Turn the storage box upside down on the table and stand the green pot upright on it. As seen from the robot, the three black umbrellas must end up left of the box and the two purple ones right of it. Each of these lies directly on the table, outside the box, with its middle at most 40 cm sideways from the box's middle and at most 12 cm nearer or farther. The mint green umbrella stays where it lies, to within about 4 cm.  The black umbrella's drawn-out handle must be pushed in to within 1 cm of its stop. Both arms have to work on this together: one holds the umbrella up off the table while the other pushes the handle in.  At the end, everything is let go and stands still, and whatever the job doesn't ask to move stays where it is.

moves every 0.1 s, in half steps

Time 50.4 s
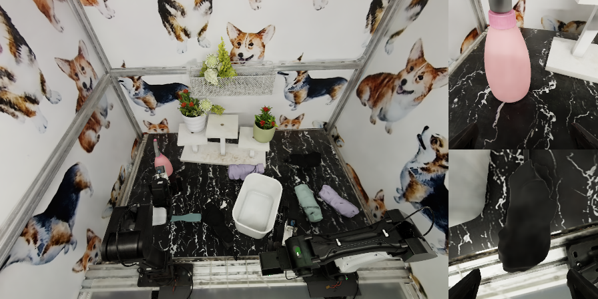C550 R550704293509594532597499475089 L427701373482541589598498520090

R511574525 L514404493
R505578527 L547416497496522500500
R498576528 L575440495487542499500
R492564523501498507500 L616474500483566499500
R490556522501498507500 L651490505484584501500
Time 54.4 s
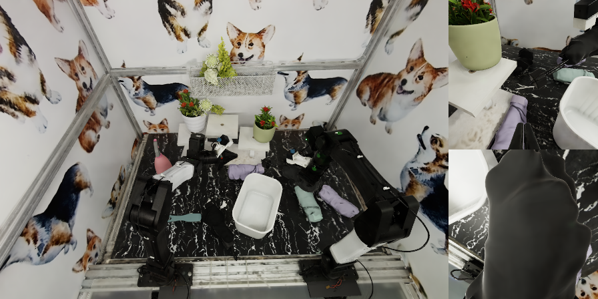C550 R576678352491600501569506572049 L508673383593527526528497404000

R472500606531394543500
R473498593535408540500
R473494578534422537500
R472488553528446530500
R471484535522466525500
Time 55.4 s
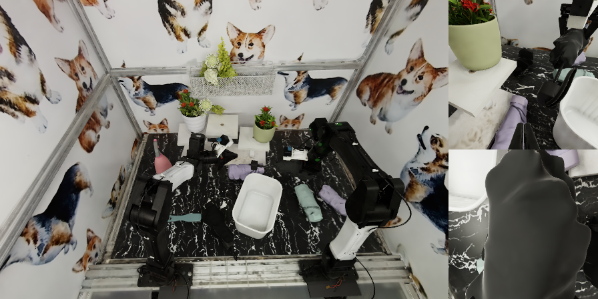C550 R575681366475597504524503597048 L508673383593527526528497404000

R479486517510498518500
R479486517510498518500
R480486515510498518500
R480486515510498518500
R480486515509498519500
R480486515509498519500
R480486515507498519500
R480486515508498517500
R480486515508498517500
R480486515508498517500
R480486515508498517500
R480486515508498517500
R481486513508498517500
R484490510507498514500
R489492506504498511500
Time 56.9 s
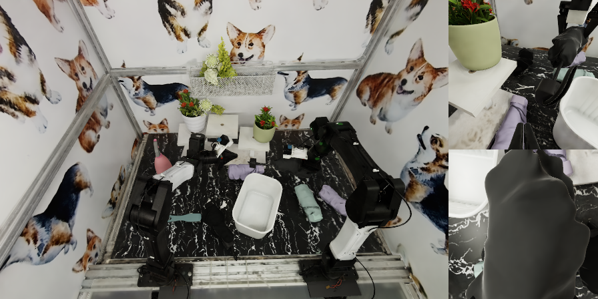C550 R573680367470595506524501597048 L508673383593527526528497404000

R491494505503500508500
R492494503501500507500
R495496502502500505500
R495496502
R495496502
R495496502
R497498501501500503500 L511514494502500495500
R500500500500500500500 L521530488503498488500
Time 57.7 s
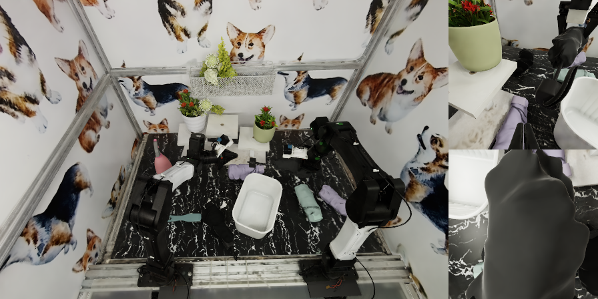C550 R573679368469595506523501597048 L509673384593526526527499404000

L535542481503498484500
L543550478502496481500
L549526485503494484500
L548502491505492489500
L548484496508492493500
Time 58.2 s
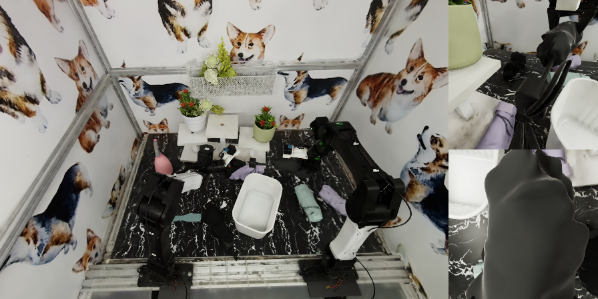C550 R573679368469595506523501597048 L519681378595519524525497403000

L547484497504492495500
L547490499502490496500
L548492500501490498500
R494500499 L558486493502494496500
R492500499 L565482488
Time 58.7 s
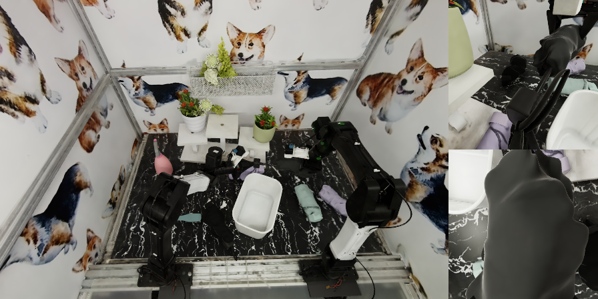C550 R575680368471595507525501597048 L527681377594520527528497404000

R489500500 L565482488
R489498500 L565482488
R489498500 L565482488
R489498500 L563482487
R489498500 L560482488
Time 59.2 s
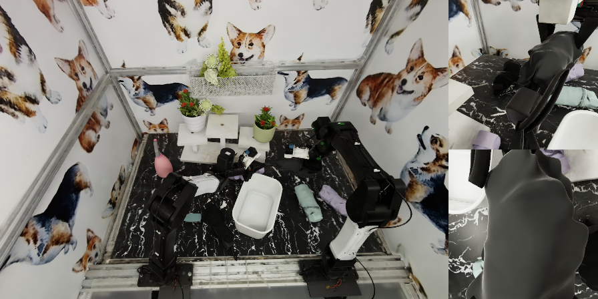C550 R575680368471596507525501597048 L539680375594519526527498404000

R489498500 L558484489
R489498500 L543486493
R491500500 L526488496
R492500499 L513490500
R490500498 L512488497
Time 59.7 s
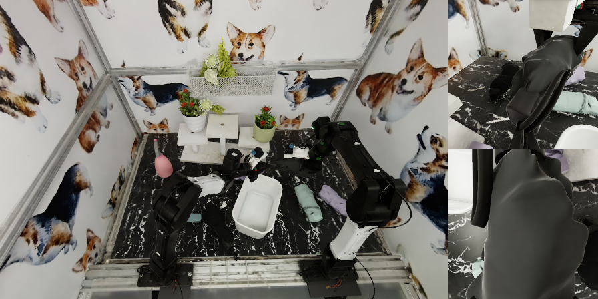C550 R575680368471596507525500597048 L543680374594519527528498404000

R490500498 L488490501
R491500496 L467492505
R491500496 L438494501
R491500496 L413496493
L409488478477488507500
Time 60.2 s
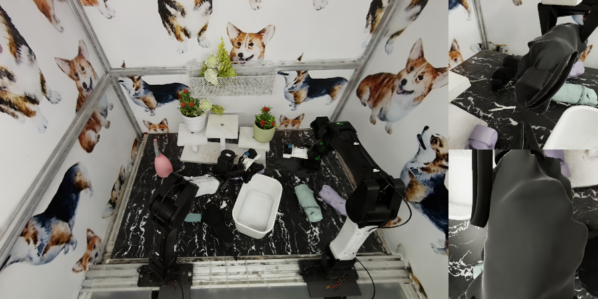C550 R573679368468595507523501597048 L535683374594522527529494405000

R507502499 L424472465460478515500
R507502499 L440464444443470525500
R509502500 L442484430429462536500
R509502500 L438516419421454548540
R509502500 L432532417419448558540
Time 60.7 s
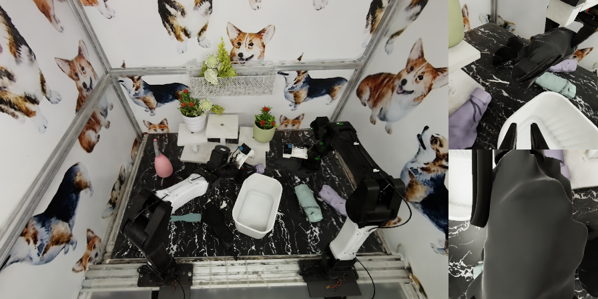C550 R573679368468595507523501597048 L526674364584544531546472416025

R509502500 L425534413425442565540
R509502500 L415530411430440572522
R509502500 L404528406440438578514
R509502500 L395526402450436585500
R507502499 L396524411463442582500
